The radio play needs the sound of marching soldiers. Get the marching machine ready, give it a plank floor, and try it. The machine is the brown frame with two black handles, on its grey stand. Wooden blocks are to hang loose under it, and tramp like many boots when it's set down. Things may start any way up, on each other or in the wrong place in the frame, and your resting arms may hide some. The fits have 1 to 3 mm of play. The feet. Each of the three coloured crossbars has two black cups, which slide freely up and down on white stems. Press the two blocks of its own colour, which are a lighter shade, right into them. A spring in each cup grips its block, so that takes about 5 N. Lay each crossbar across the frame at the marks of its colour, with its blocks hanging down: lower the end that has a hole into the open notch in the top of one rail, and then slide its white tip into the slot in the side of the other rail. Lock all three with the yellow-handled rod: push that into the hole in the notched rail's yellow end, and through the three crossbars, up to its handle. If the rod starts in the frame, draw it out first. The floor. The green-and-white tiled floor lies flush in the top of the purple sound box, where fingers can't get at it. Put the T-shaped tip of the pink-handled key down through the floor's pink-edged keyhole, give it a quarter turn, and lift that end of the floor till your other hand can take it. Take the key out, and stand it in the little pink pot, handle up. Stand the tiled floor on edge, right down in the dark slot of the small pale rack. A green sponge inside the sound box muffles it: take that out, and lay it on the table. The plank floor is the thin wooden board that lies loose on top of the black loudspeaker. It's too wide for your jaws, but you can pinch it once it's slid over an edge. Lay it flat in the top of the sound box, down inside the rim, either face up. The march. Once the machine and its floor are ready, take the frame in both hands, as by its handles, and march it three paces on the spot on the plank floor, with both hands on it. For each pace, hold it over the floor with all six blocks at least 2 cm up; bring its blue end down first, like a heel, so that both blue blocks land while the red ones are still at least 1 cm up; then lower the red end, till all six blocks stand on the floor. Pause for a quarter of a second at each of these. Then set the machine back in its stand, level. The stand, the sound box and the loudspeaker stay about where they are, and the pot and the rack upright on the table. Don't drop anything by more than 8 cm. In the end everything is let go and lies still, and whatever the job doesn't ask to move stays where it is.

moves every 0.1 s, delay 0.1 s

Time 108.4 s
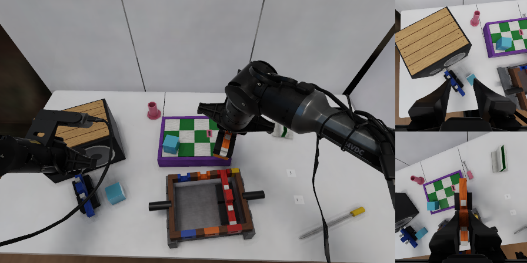C553 R519610335498593538596512474016 L431616318507589545599500485049

R480502470496489498490
R484504468495489498490
R485506465495488497490
R484508460494487496490
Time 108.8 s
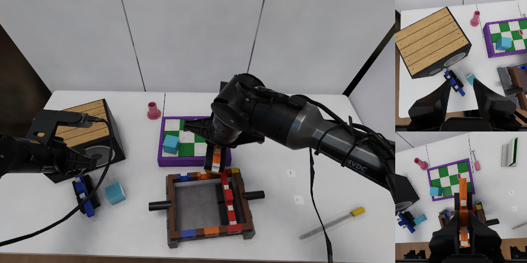C553 R512610325496594534599509487016 L431616318507589545599500485049

R487506467495490496490
R491508466494490496490
R493510463494489495490
R495510466494489495490
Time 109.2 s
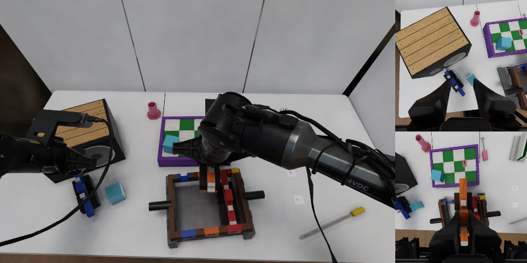C553 R508613314496596529600505499016 L431616318507589545599500485049

R496516472495491496490
R498522478496493496490
R499527485497496497490
R497527493
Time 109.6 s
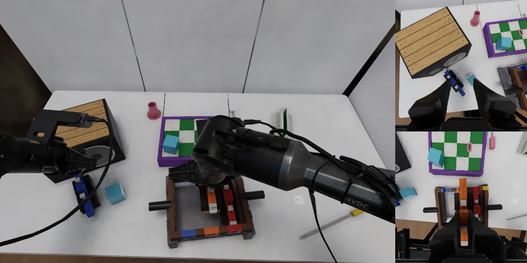C553 R507618305499597524600499509016 L431616318507589545599500485049

R496525499
R497521501
R498517502
R498515502
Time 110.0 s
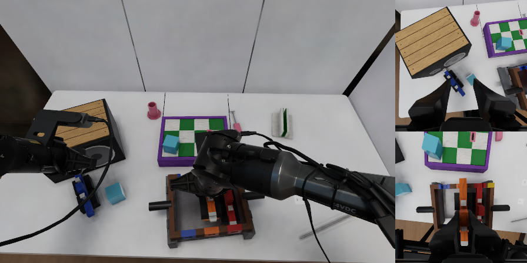C553 R507625304498597523599499510016 L431616318507589545599500485049

R499513502
R499513501
R499512501
R499512502
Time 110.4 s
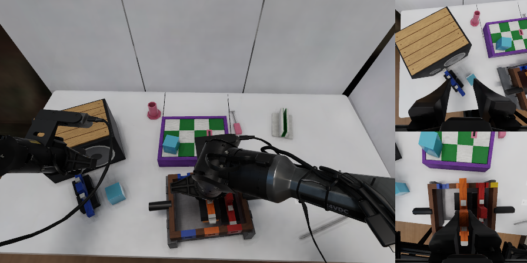C553 R506629304498597524599500511016 L431616318507589545599500485049

R499512502
R499509502
R499506501
R500504501
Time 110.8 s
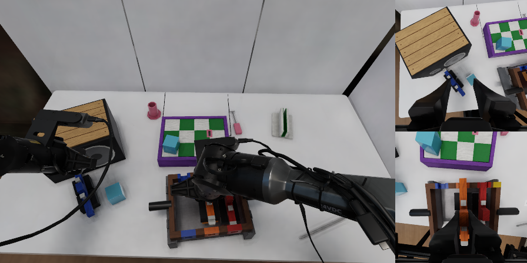C553 R506631304498597524599500511016 L431616318507589545599500485049

R500503501
R500503501
R500503501
R499503501
R500502501
hold
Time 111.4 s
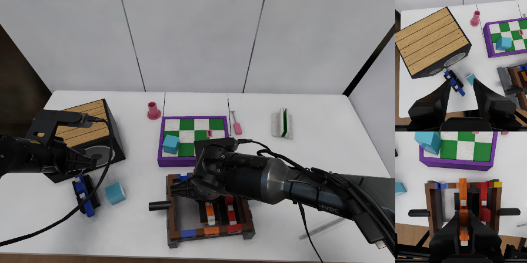C553 R506632304498597523599499511016 L431616318507589545599500485049

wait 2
R500502501
R500503502
R500504502
R500504501
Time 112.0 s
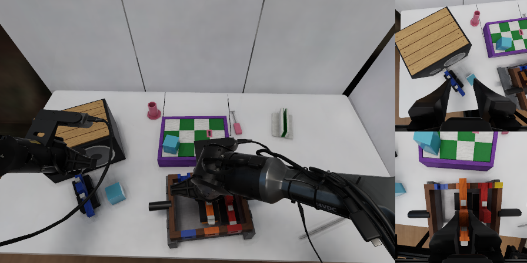C553 R506633304498597523599500510016 L431616318507589545599500485049

R500503500
R500503500
R501502500
R501502500
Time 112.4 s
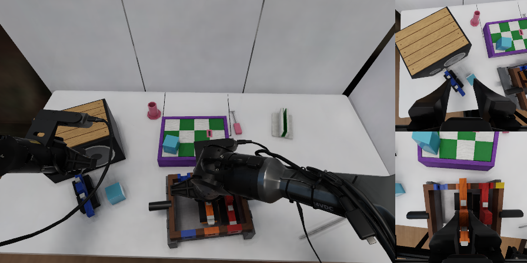C553 R506634305498597523599500510016 L431616318507589545599500485049

hold
R500502500
hold
hold
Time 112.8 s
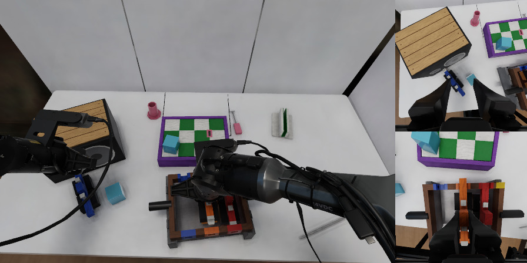C553 R506634305498597523599500510016 L431616318507589545599500485049

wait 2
R501501500
R501502500
R500504500
R500505500
R500505502
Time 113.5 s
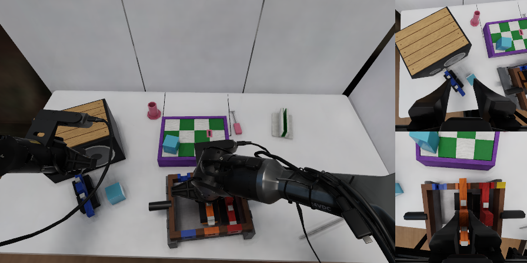C553 R506635305498597523599499511016 L431616318507589545599500485049

R500505504
R499506505503500501490
R498507504506500501490
R498507502508500502490
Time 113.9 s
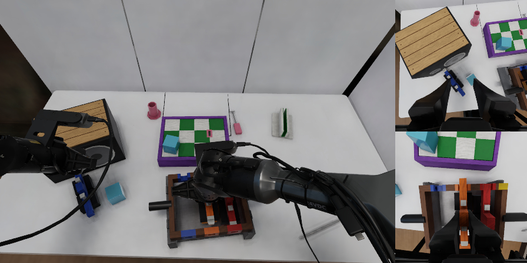C553 R506637306498597525599500510016 L431616318507589545599500485049

R499507499509500501490
R500504496506500501490
R500502496
R500500495
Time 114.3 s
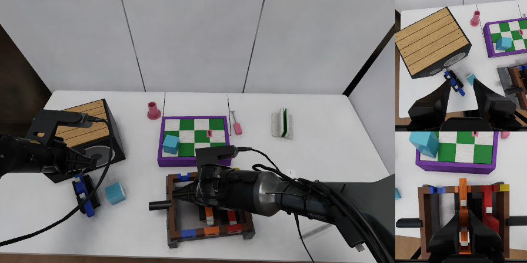C553 R506639306497594533600500509016 L431616318507589545599500485049

R501500494
R501500493
R501500491
R501500491
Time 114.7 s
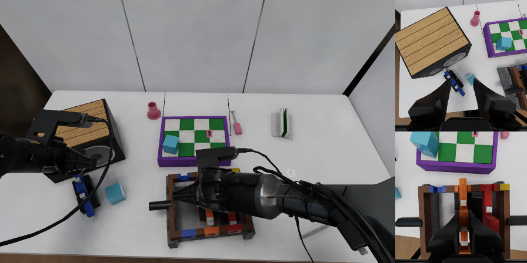C553 R506639306496594534600500510016 L431616318507589545599500485049

R501500491
R501500493
R501500494
R501500495
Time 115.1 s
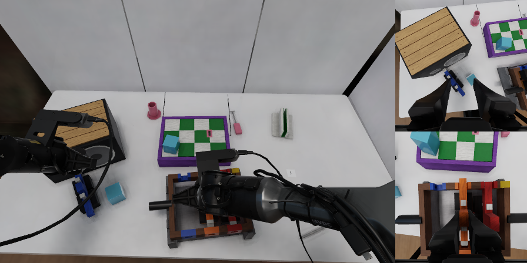C553 R506639304496594534600500510016 L431616318507589545599500485049

R501500495
R501500497
R501500498
hold
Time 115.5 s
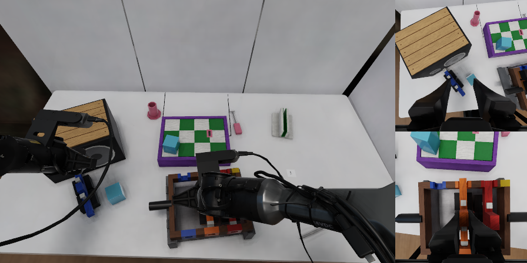C553 R506639304496594534599500510016 L431616318507589545599500485049

hold
R501500497
R501500496
R501500494
R501501493
R501500495
R500500497
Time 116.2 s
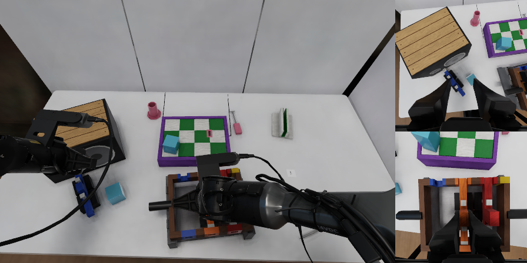C553 R506639302496594534599501511016 L431616318507589545599500485049

R500500498
R500500498
R500500498
R500500498
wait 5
R501501500500500499515 L498508496497493499495
R501501501500500499515 L496516493494486498495
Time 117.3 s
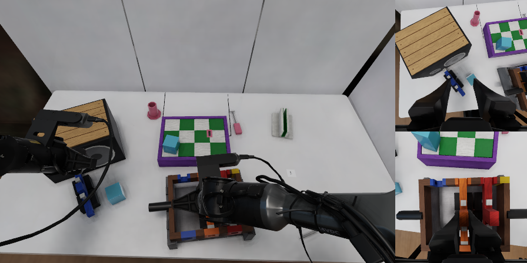C553 R506639301496594534599501510017 L430616318507589545599499486048

R501501501500500499511 L493522489493479497500
R501501502 L492525487492477498500
R502492500 L491525487493476499500
R502484497 L490524487493476499500
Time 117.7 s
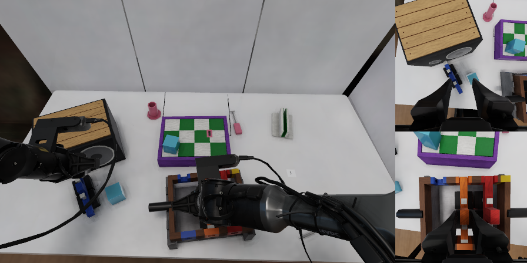C553 R506639301496594534599500511029 L429622315500592539600496508045

R501476494 L489522486494476500500
R498471493 L489521486495476501500
R500469494 L489520485496475502500
R502468495 L488520485497475502500
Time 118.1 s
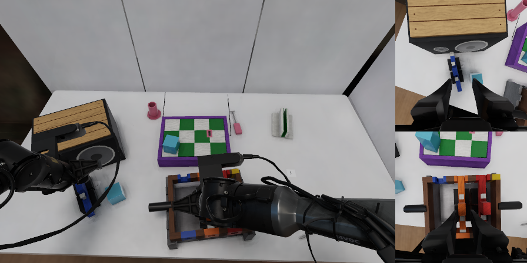C553 R507633298498594533600499509029 L426629312491594533594497534045

R511475505499499501500 L491514489498483502500
R518482515498500501500 L493508493498491502500
R526488523 L496503496498497502500
R532491527499499501500 L497502496
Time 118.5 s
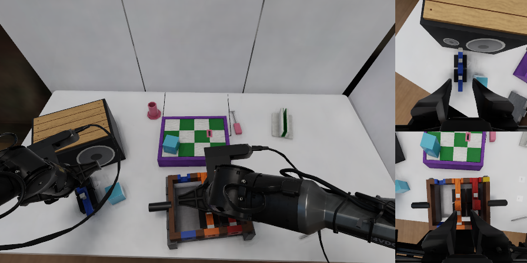C553 R511625299497595532600500509029 L424633309485594530586498551045

R535493527 L497502497
R524496519500498501500 L498502497
R523495517501498503500 L498501497
R527494519502499504500 L499501498
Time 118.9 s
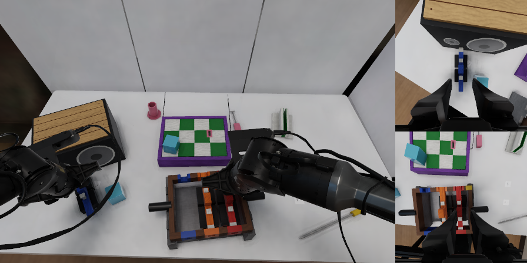C553 R523624306498596530600499508029 L423633309484594530586499551045

R533493522502499504500
R525494519502498503500
R526494517504498503500
R530493517505498503500
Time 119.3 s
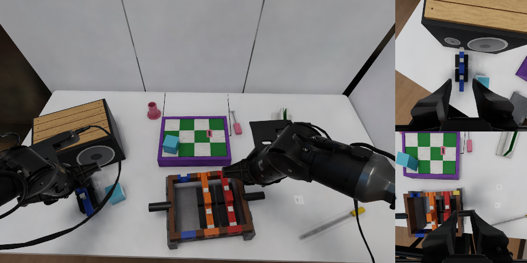C553 R533622310496596529600502507029 L423633309483594529586500551045

R536492517506499503500
R528492515505499502500
R529492513506499501500
R533492512507499501500
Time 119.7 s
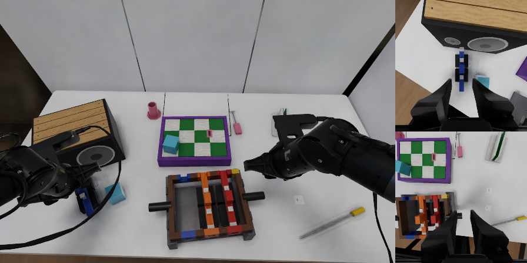C553 R545621313495595532600503507029 L423633309483594529586500551045

R537491512508499501500
R530492511508499501500
R525492509508499500500
R523492508508499499500
